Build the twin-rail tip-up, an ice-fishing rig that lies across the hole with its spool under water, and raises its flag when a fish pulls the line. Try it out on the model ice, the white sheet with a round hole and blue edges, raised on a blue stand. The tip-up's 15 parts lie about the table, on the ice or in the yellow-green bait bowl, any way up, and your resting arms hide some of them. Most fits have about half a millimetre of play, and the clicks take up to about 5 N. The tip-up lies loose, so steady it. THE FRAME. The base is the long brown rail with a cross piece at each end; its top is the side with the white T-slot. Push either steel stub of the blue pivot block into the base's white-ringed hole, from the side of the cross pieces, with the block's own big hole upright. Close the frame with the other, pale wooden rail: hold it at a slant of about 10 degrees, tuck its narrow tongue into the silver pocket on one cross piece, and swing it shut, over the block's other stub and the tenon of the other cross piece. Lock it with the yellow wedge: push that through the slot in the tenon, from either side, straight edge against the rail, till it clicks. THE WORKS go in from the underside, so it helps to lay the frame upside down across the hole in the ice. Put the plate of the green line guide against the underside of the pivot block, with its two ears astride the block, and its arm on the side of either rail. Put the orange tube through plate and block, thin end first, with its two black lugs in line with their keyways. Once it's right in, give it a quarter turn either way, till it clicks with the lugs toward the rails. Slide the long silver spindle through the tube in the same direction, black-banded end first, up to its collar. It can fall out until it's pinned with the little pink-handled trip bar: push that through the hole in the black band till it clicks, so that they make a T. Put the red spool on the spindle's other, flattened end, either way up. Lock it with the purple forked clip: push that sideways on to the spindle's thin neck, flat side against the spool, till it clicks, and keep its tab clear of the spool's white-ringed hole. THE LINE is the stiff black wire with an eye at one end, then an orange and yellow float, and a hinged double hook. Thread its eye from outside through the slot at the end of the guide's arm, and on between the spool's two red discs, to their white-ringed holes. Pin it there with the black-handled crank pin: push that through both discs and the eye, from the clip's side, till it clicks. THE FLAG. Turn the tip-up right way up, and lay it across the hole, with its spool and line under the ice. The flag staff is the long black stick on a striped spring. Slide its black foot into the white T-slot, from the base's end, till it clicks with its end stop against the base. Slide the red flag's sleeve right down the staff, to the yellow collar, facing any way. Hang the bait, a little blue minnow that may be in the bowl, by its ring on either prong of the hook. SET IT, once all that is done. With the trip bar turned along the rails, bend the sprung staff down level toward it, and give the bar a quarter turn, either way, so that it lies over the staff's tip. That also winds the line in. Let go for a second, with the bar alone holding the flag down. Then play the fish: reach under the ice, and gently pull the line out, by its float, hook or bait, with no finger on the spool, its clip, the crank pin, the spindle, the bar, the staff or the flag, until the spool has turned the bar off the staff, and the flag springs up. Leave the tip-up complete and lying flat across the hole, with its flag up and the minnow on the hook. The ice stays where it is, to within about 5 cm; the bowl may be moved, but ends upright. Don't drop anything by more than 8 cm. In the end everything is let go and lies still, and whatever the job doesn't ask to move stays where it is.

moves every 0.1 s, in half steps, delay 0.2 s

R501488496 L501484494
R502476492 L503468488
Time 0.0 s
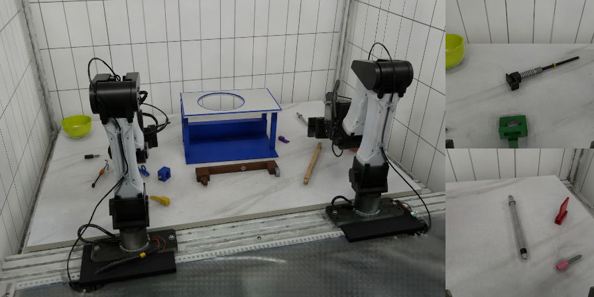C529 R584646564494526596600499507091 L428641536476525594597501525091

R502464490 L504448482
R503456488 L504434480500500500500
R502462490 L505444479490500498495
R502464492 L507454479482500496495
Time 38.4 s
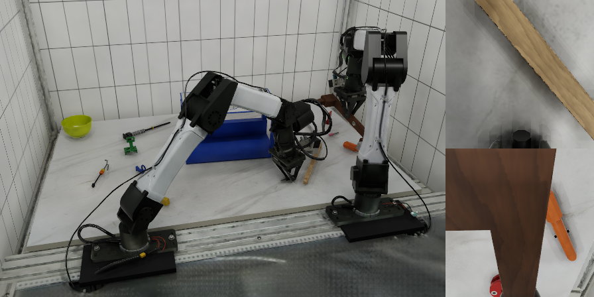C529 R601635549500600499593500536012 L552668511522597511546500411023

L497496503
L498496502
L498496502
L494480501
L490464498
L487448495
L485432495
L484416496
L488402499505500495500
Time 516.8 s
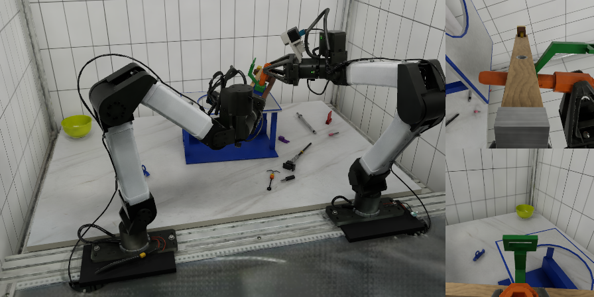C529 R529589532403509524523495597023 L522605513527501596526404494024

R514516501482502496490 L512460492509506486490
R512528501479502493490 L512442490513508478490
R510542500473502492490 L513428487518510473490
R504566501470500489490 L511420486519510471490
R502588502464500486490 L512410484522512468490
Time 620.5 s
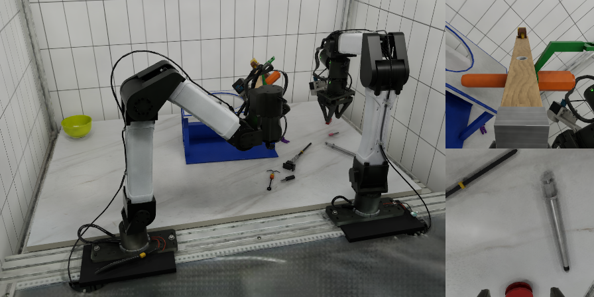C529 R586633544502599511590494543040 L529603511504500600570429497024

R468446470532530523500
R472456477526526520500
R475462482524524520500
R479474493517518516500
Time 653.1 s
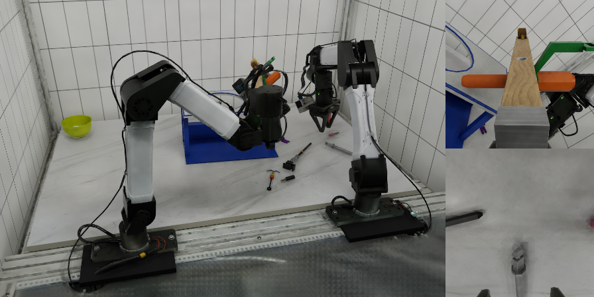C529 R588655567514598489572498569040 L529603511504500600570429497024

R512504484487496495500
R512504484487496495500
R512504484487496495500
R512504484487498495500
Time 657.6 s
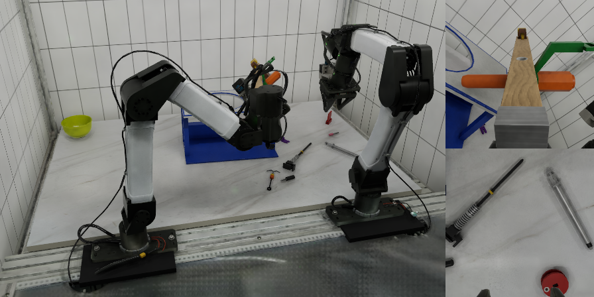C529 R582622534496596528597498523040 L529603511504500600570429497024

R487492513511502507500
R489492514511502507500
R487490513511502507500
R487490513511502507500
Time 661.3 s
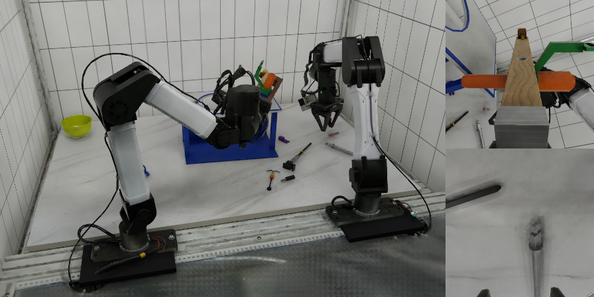C529 R588651561512599488576499565040 L525606511528504596534406494024

R507514514495492497500 L490474500504502482490
R507514514495494497500 L490474500505500485490
R507514514495494497500 L490474500505500487490
R505510513495494497500 L489474502505498487490
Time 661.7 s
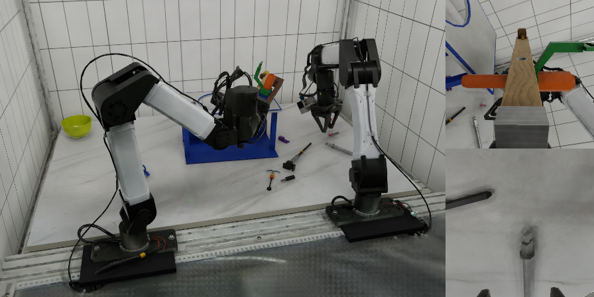C529 R589654563515598485573499569040 L525606511529504595530405495024

R505508507 L489476502505498487490
R503504503 L489476502505498487490
L489476502505498487490
L489476502505498487490
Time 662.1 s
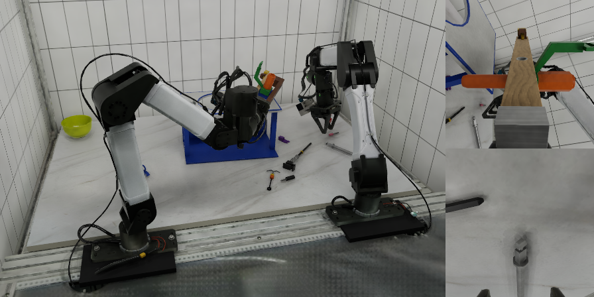C529 R590655565516597484571500571040 L525606511530504595530405495024

L489476502505498487490
R501502504 L490478500505500489490
R501502504 L492482498504500493490
L496490499
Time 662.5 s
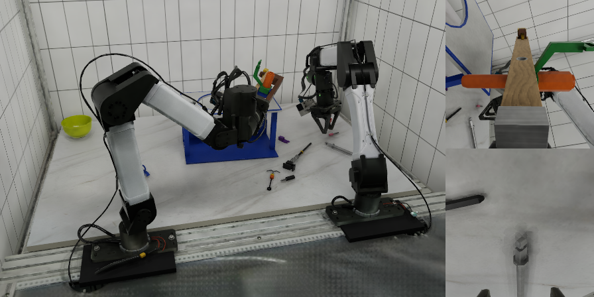C529 R590655564517597483571500571040 L525605512529502596527404494024

hold
hold
hold
hold
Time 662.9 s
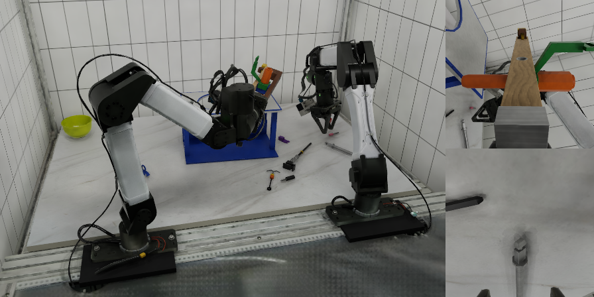C529 R590655565516597483571500571040 L524603512529500596525403493024

R504516499
R507532495
R510544494
R510548494502500498500
R508540502
R505532505506500499500
R503526507506500501500
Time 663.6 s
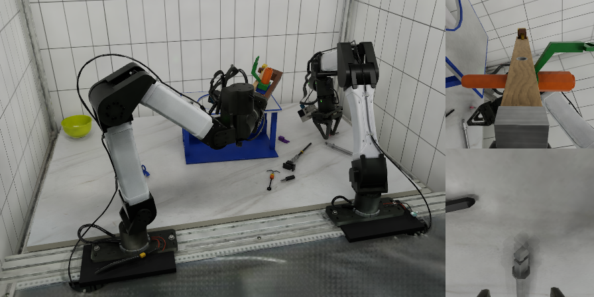C529 R592661563517597481571501570040 L524603512529500596525403493024

R503526505
R502526500
R502528498
R500528498
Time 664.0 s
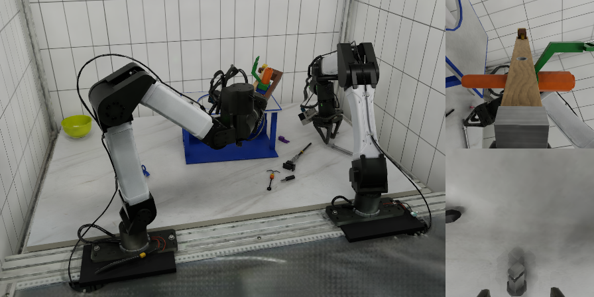C529 R593664563517597483571500570040 L524603512529500596525403493024

R500522498
R500518500
R500514500
R498512498
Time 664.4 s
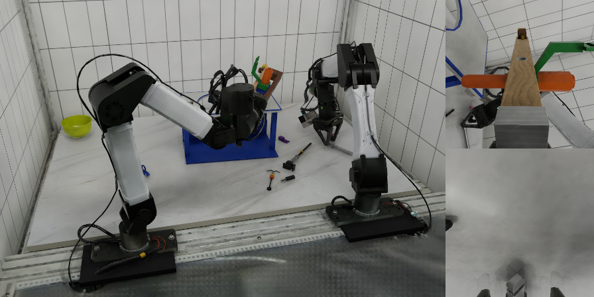C529 R593666563517597483571500570040 L524603512529500596525403493024

R498512498
R499512496
R499512496
R499512496
R499510496
R499510496
R498508498
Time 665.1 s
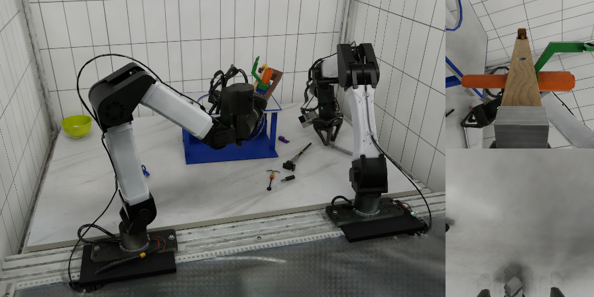C529 R593667563517597484571500570040 L524603512529500596525403493024

R498506500
R498506498
R498506498
R498506498
R498506498
R498506498
R498504498
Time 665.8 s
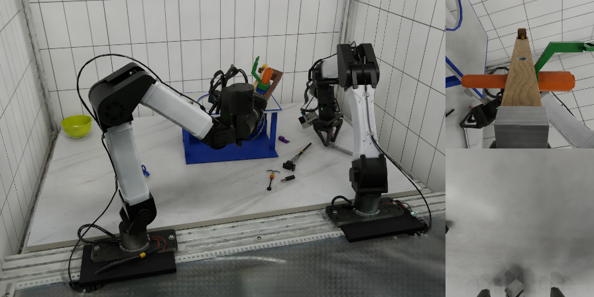C529 R593667563517597484571500570040 L524603512529500596525403493024

hold
hold
hold
R500498502500500500460
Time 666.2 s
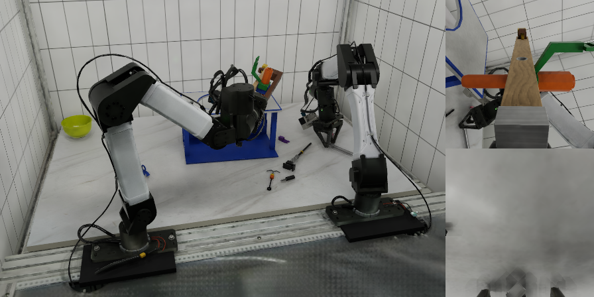C529 R593668563517597483571500570040 L524603512529500596525403493024

R500498502500500500460
R500498502500500500483
R500498500500500500490
R500498502500500500490
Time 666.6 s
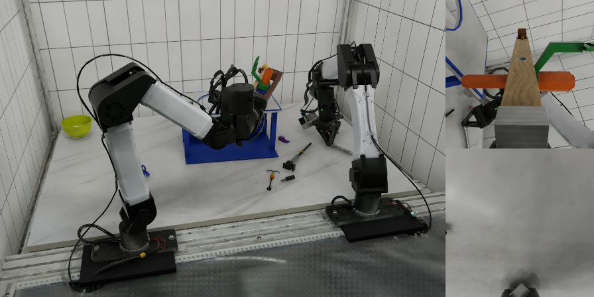C529 R593668563517597483571500570011 L524603512529500596525403493024

R500498502500500500490
R498476502
R497452503
R492420498503502503490
R488396491509502506490
R482372469515504514490
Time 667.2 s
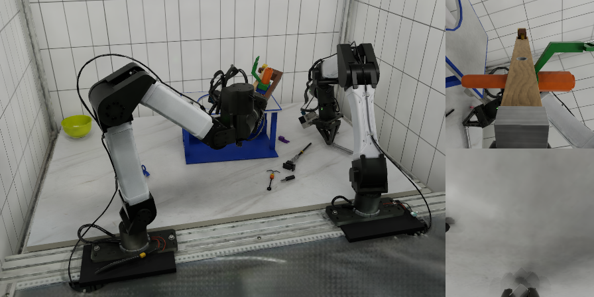C529 R593665564517597484571500570011 L524603512529500596525403493024

R477346458522508519490
R471338444527508525490
R468348431527508527490
R462364430526512530490
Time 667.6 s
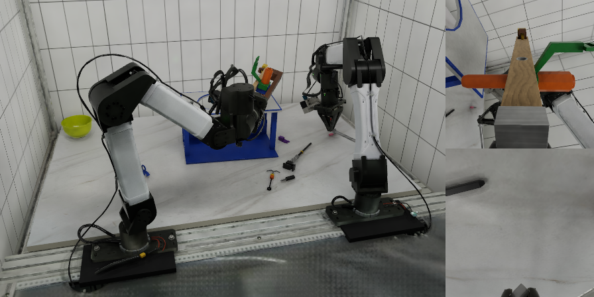C529 R591646561511599494572496570011 L524603512529500596525403493024

R459368437527514533490
R452368448531514534490
R447366451533514536490
R446364449534514538490
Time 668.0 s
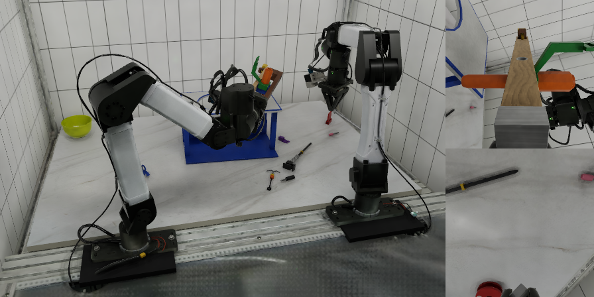C529 R587628553500600507574495567011 L524603512529500596525403493024

R444358448536512541490
R440354448540510542490
R436356447542510540490
R432360454542510540490
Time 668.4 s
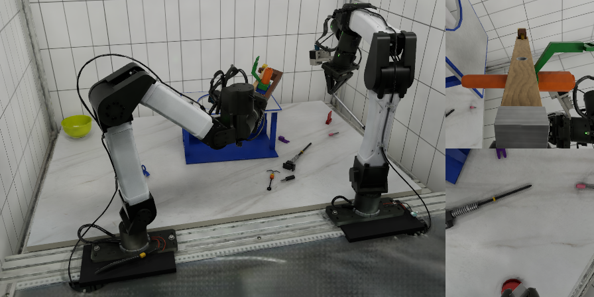C529 R581607545484595526580497560011 L524603512529500596525403493024

R432364464542512540490
R435364469542512542490
R440366468544512543490
R442360466545512545490
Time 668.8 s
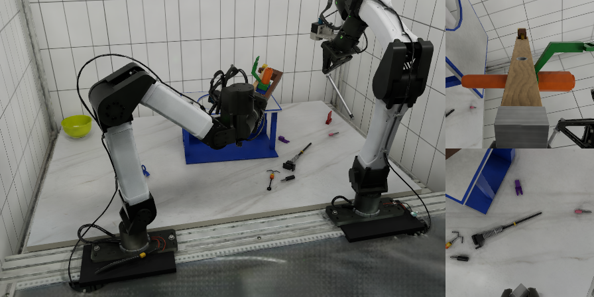C529 R573590538472586543582498557011 L524603512529500596525403493024

R444352465549510548490
R444352475552512544490
R444356485554514541490
R444358492556516541490
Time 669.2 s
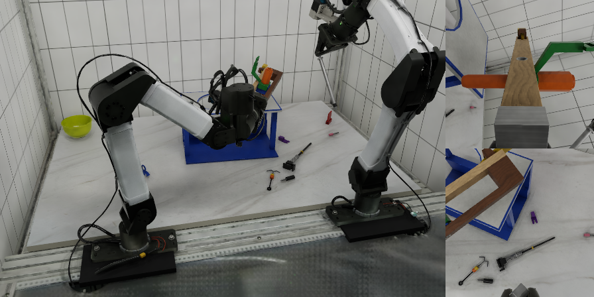C529 R564574531460571558583502555011 L524603512529500596525403493024

R453354498556520543490
R464350494552524551490
R476346490550524558490
R479354495548524560490
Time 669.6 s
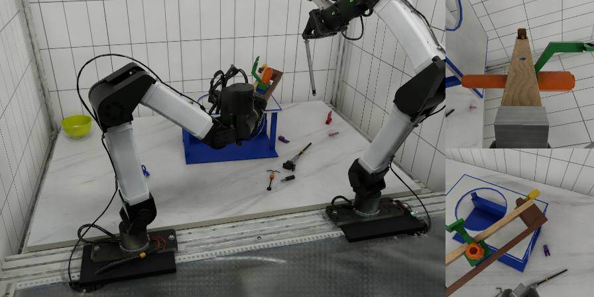C529 R552562528452554569583502556011 L524603512529500596525403493024

R482364500548522562490
R486394509539520554490
R493416515531518546490
R496424516528516541490
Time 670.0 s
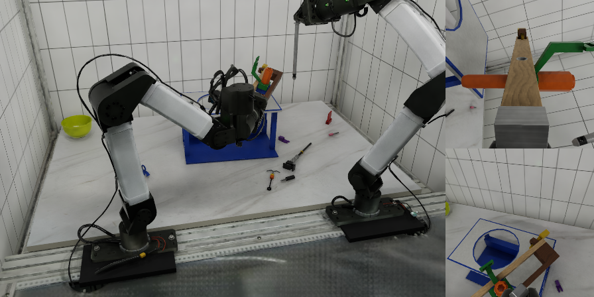C529 R546551526448533579585507552011 L524603512529500596525403493024

R500426508525512536490
R500428502525508536490
R500428498525508536490
R501434494523506536490
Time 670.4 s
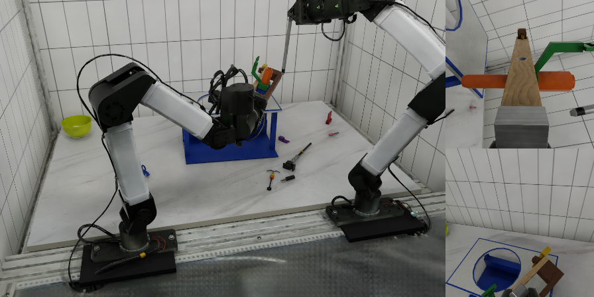C529 R543549529451525583587509549011 L524603512529500596525403493024

R508434494520506531490
R514434493516504528490
R516436491514504528490
R515440489513502525490
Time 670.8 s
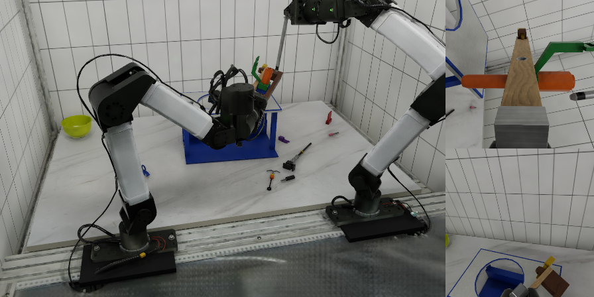C529 R541549530451520585587510548011 L524603512529500596525403493024

R515442489513502525490
R515444489513502525490
R515444489513502525490
R515446489511502523490
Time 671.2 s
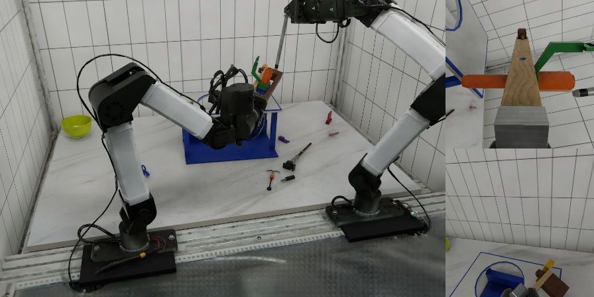C529 R541548530451518585587511547011 L524603512529500596525403493024

R515448487511502523490
R515448487511500523490
R515448487511500523490
R515448487511500523490
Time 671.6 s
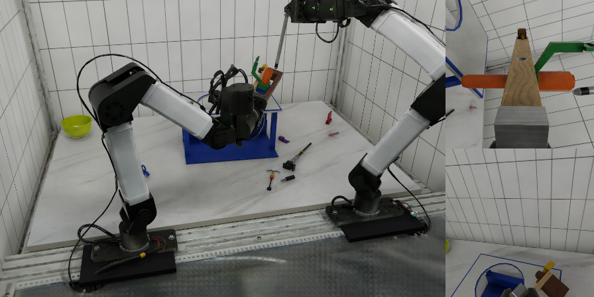C529 R542547530452518586588511547011 L524603512529500596525403493024

R513448489511500523490
R513450489511500523490
R513450489511500523490
R513450489511500523490
R513450489511500523490
R513448489511500523490
R513452489510500521490
R508460492509500516490
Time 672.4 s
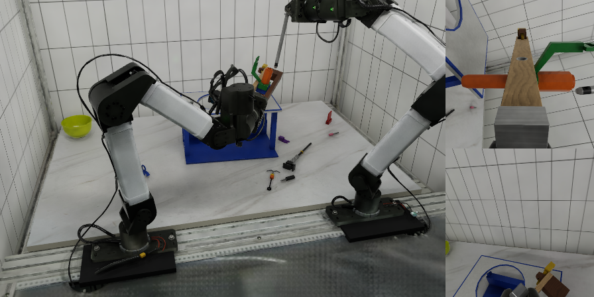C529 R542546530451516586587513547011 L524603512529500596525403493024

R506464493507500516490
R506462493507500516490
R506462493507500516490
R508462494507500516490
R508462494507500516490
R506464493507500516490
R506462493507500516490
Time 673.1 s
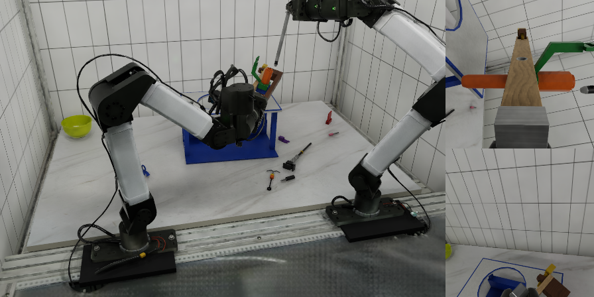C529 R542545529451515586587513547011 L524603512529500596525403493024

R506464493507500514490
R508462494507500514490
R506462493507500514490
R506462493507500514490
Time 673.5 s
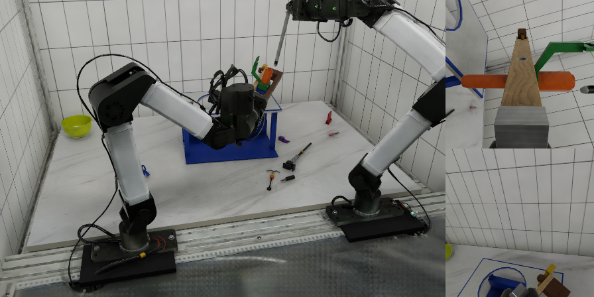C529 R542545529451515586587513547011 L524603512529500596525403493024

R508462494507500514490
R508464494507500514490
R506462493507500514490
R506462493509500514490
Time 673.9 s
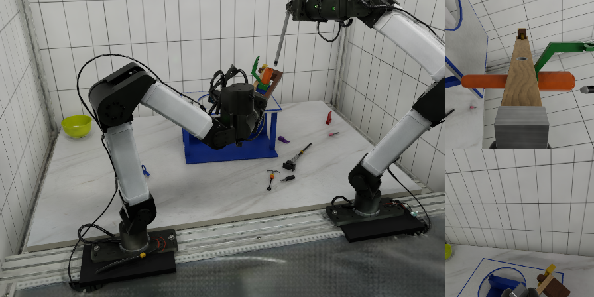C529 R542545529451515586587513547011 L524603512529500596525403493024

R506462493507500514490
R506462493507500514490
R506464493507500514490
R508462494507500514490
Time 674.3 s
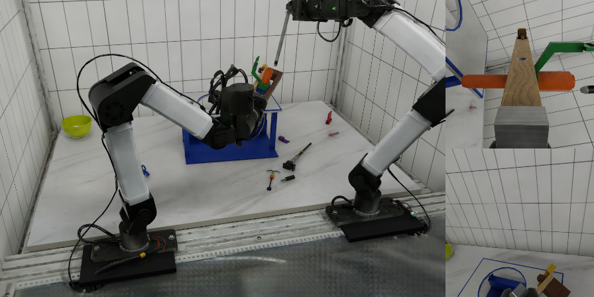C529 R542545529451515586587513547011 L524603512529500596525403493024

R506462493507500514490
R506462493507500514490
R508462494507500514490
R506464493507500514490
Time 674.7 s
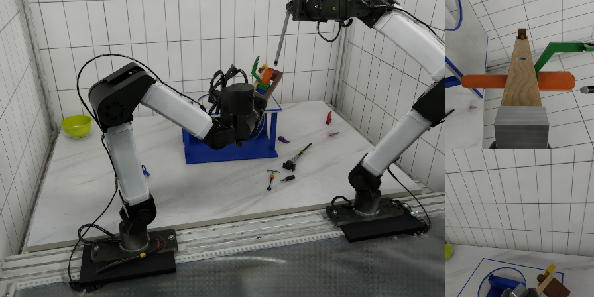C529 R542545529451515586587513547011 L524603512529500596525403493024

R506462493509500514490
R506464493507500514490
R506470493507500516490
R505476495507500516490
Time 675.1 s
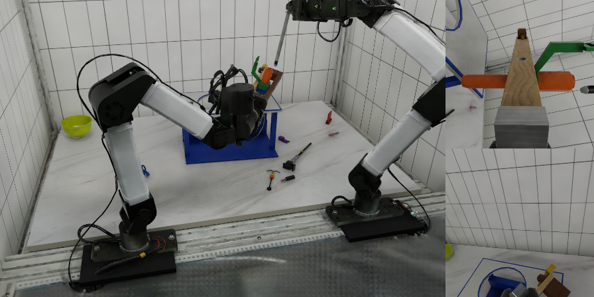C529 R542545529451515586587513547011 L524603512529500596525403493024

R503480495507500516490
R503482495507500516490
R503480495508500518490
R503478495508500518490
R505472495508500518490
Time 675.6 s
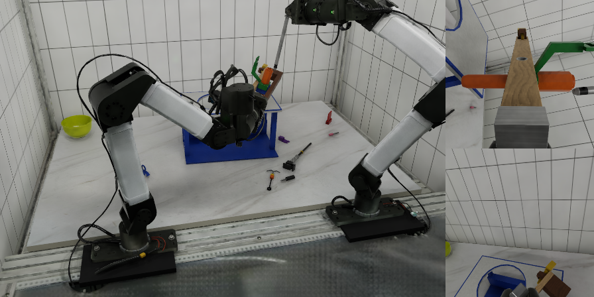C529 R542548530451516586587513547011 L524603512529500596525403493024

R506464493508500518490
R506462493508500518490
R506462493508500518490
R506462493508500518490
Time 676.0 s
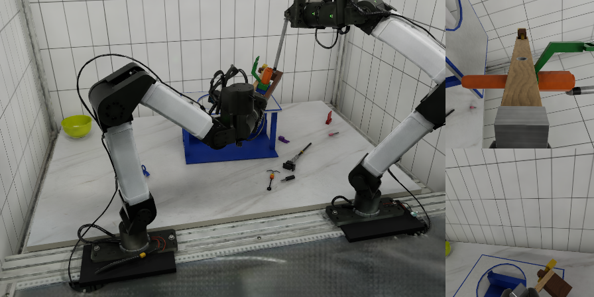C529 R542550530451516586587514547011 L524603512529500596525403493024

R506462493508500518490
R506464493508500518490
R506464493508500518490
R506464493509500516490
R506464493509500516490
R506464493509500516490
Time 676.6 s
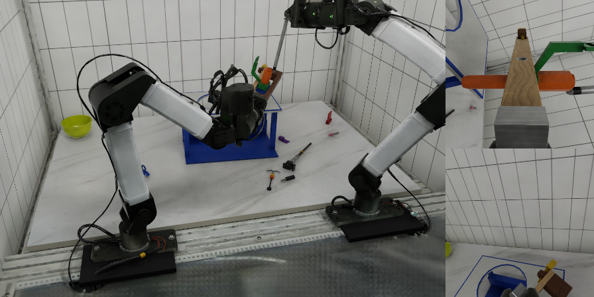C529 R542550530451515586587514547011 L524603512529500596525403493024

R506464493509500516490
R506462493507500516490
R506462493507500516490
R506466493507500516490
R506466493507500516490
R505466495507500514490
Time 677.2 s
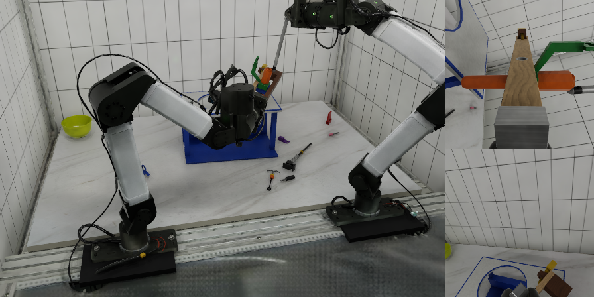C529 R542550530451515586587515547011 L524603512529500596525403493024

R503468495507500514490
R503472495506500512490
R503472495506500512490
R503472495506500512490
